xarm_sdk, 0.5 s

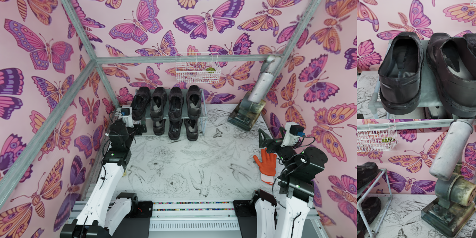R 233 -326 351, 99 10 -4, 9 -99 -3, 92. L 351 284 307, 98 -5 -18, -5 -100 2, 92. Camera -127 65 868, 64 0 -77, -1 -100 -1
right.set_servo_cartesian([233.0, -325.7, 351.0, -137.4, -87.1, -37.1])
right.set_gripper_position(848)
left.set_servo_cartesian([350.9, 284.4, 306.6, 172.6, -79.5, 4.6])
left.set_gripper_position(845)

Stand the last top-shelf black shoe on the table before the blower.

right.set_servo_cartesian([233.0, -325.6, 350.8, -137.3, -87.1, -37.2])
right.set_gripper_position(850)
left.set_servo_cartesian([342.3, 311.8, 290.9, 181.0, -77.3, -3.6])
left.set_gripper_position(846)
